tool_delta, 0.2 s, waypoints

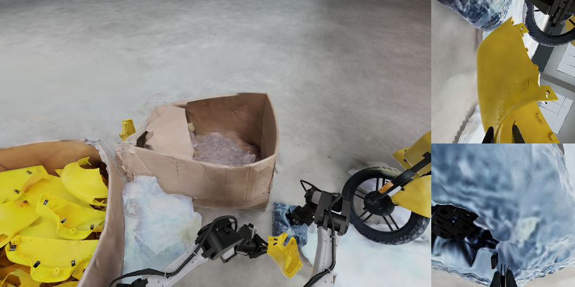R 447 1107 420, -16 98 -10, 64 3 -77, 3. L 255 1028 273, 93 36 0, 34 -90 29, 14. Camera 1194, 0 74 68, 100 0 0

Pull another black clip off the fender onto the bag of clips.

R501498498500500500497 L500500500500500500486
